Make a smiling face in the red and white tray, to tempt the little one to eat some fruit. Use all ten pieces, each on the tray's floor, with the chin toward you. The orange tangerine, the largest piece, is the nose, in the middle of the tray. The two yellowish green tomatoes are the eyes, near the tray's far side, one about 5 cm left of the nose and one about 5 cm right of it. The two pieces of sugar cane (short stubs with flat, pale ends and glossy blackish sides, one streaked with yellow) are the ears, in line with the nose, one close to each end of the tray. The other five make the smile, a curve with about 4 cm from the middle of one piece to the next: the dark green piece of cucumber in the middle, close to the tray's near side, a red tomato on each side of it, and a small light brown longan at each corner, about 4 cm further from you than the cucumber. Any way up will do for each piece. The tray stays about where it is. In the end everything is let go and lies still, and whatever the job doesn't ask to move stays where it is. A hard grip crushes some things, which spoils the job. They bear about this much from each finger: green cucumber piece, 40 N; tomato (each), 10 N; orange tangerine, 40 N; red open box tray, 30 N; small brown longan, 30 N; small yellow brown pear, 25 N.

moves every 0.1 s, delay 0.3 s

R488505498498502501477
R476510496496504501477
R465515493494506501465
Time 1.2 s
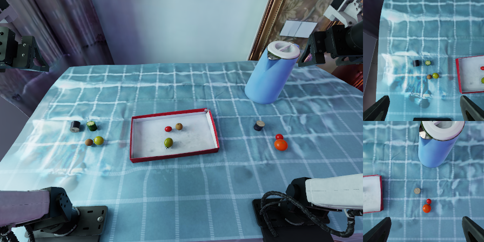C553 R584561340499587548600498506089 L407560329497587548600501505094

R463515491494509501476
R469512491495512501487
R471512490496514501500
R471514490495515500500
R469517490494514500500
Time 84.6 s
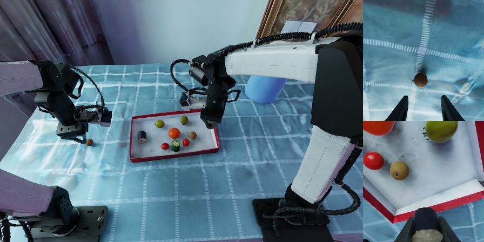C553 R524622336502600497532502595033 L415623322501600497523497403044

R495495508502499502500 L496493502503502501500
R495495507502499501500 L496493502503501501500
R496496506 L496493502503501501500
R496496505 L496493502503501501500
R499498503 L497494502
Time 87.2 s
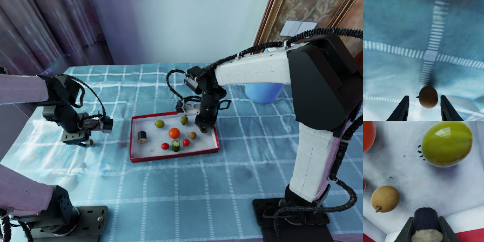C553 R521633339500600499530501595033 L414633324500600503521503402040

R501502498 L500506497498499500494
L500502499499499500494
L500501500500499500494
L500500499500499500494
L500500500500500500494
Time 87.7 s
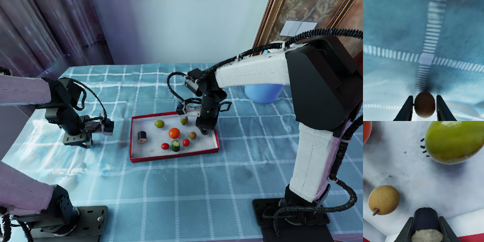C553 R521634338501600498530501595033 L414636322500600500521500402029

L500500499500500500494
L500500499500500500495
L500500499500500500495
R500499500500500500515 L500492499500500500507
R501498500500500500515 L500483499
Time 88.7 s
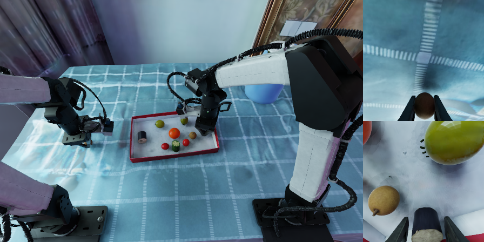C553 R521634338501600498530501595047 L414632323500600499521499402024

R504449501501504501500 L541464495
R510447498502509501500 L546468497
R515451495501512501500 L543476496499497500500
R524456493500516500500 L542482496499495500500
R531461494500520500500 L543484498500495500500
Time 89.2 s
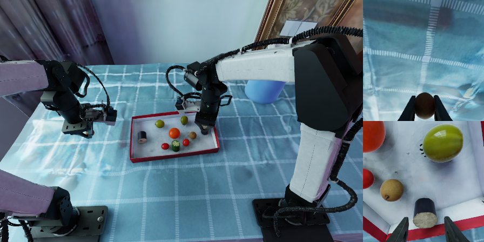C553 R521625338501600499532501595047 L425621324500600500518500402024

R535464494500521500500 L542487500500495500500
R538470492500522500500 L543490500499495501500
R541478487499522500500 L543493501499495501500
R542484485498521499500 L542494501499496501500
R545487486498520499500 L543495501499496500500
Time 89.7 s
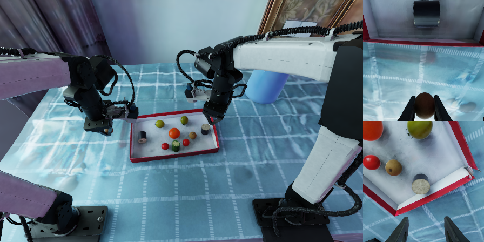C553 R531614337500600500552500586047 L443618324501600501518501402024

R546488487499520500500 L544496502499496500500
R548489486500519500500 L544497501500496500500
R539489488500515500500 L536496501500496500500
R533489489500513500500 L531498501500496500500
R528491490500511500500 L528499503501497500500
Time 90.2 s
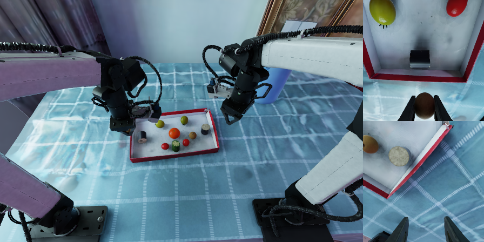C553 R546613334500600498569501572047 L458619325500600500519500402024

R527492489500511500500 L527501503
R524491490500509500500 L525500503
R520491491500508500500 L523498505
R517492492500507500500 L521497506502498498500
R515492491500506500500 L520497506502499498500
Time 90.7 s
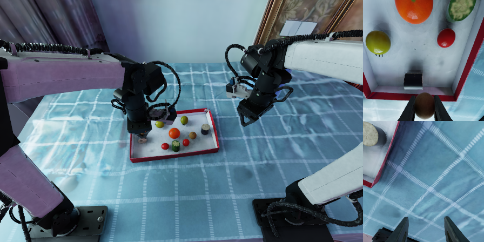C553 R557612332500600499579501562047 L467622324498600498521498402024

R514492491500505500500 L519497506503499498500
R514491492500505500500 L519497506503500498500
R514492492500505500500 L520496506503500498500
R512492492500504500500 L518496506503500498500
R509492492 L515495506503500498500
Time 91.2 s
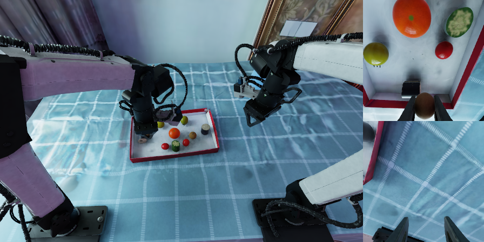C553 R561612332500600499582501557047 L471623324498600497522498402024

R507491493 L513495505503500498500
R506492493 L512494505502500498500
R506492493 L512494506503500498500
R506492493 L512495505502501498500
R506492493 L509496503
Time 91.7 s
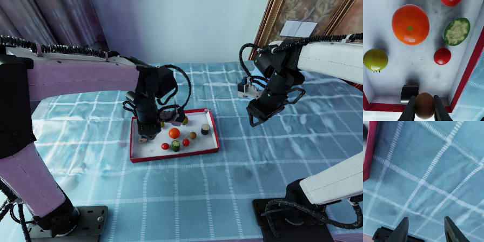C553 R562612331500600499583501555047 L472623324498600497523498403024

R504493493 L505498502
R502496494
R501499496
hold
hold
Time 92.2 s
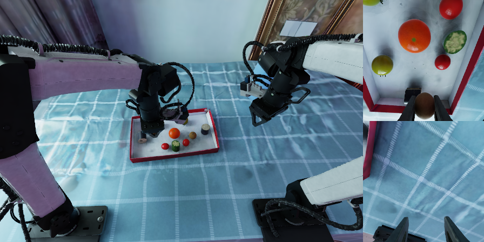C553 R563610330500600500584500554047 L475622325500600499522499402024

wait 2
L501505501
L502511503
L502516503
L502518502
L500518501
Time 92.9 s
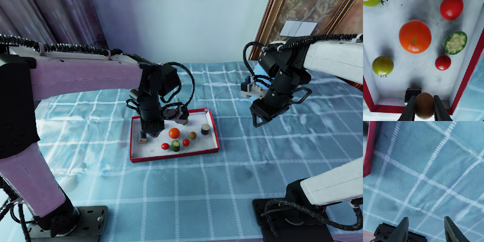C553 R564610329500600499584501554047 L476624326499600499522499402024

L498521498
L497523496
L496524496
L495523495
L494523494
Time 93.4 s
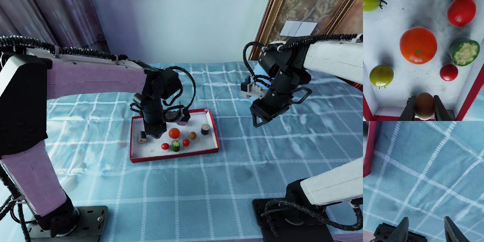C553 R564610329500600499584501554047 L476629327500600500522500402024

L494518495
L496512496
L497508497
L496507496
L495507495
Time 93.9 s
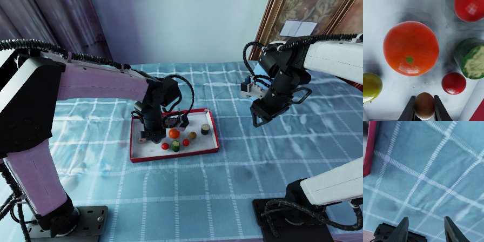C553 R564610329500600499584501554047 L476634326500600500522500402024

L494507495
L495505495
L497502498
hold
hold
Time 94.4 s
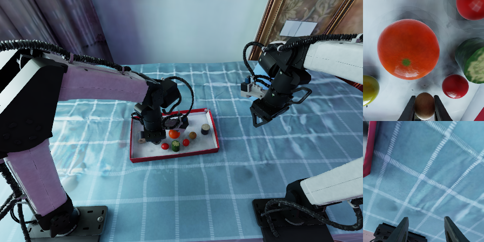C553 R564610329500600499584501554047 L475635325500600499522499402024

L499499500501500500516
L500498500501500500516
L500489500500500500510
L501480501
L500465501
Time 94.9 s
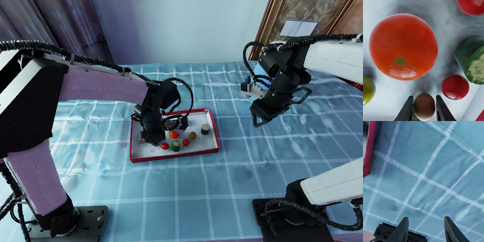C553 R564610329500600499584501554047 L475636325499600499522499402039

L500451502
L491437503
L480428501
L460429499
L445433500
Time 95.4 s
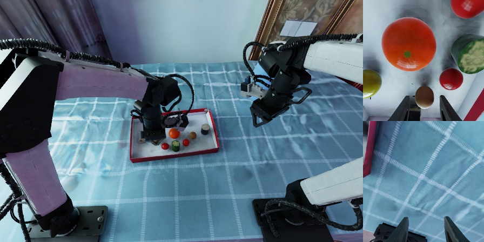C553 R564610329500600499584501554047 L476626326500600500522500402040

L440443498
L445450496498503501500
L458460493498505501500
L469466493499505501500
L482474493499505501500
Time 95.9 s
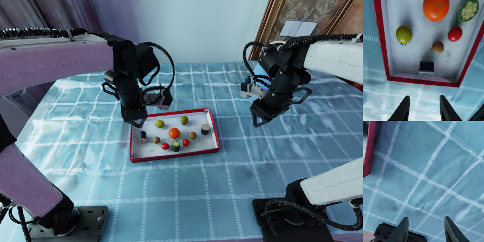C553 R564610329500600499584501554047 L457607330501600500526500403040

L489480493500504500500
L493482494
L494483495
L494483496
L494483496
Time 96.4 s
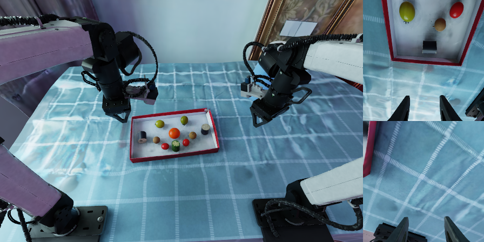C553 R564610329500600499584501554047 L453604329500600498522499403040

L495485497
L497490498
L499497499
hold
hold
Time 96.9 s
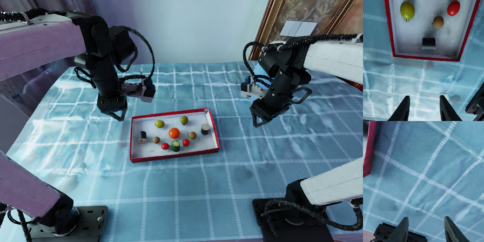C553 R564610329500600499584501554047 L451600328500600500521500402040

L500502501
hold
L500502501
L501502501
hold
